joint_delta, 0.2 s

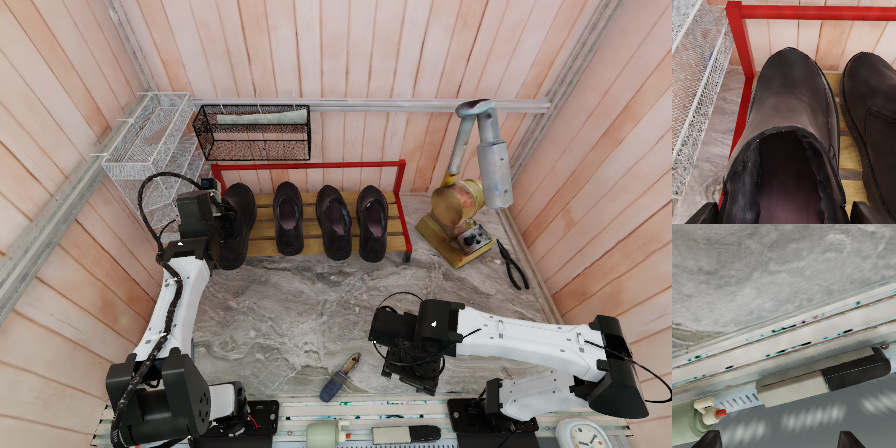R joints 71 80 64 -74 -10 93, 47 -80 131, -16 7 -98, -37 -93 0, 60. L joints 7 77 66 -23 2 2, 408 353 260, 83 8 -54, 9 -100 0, 68. Camera -120 78 871, 64 -2 -77, -1 -100 1

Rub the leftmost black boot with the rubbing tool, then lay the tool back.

R500500500500500500501 L491566526556482494459
